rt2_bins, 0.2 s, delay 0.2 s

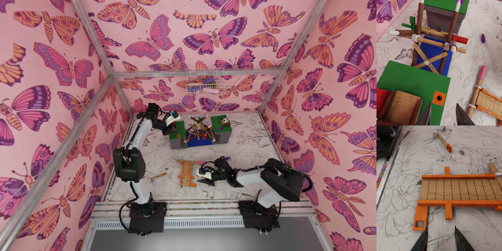R 156 12 41, 6 85 -52, 100 -6 2, 32. L 399 151 221, 21 -71 -67, -94 -35 6, 29. Camera -121 73 886, 64 0 -77, -2 -100 -1

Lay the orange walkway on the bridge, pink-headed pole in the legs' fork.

0 128 129 128 128 127 128 162 145 136 135 108 131 131 172
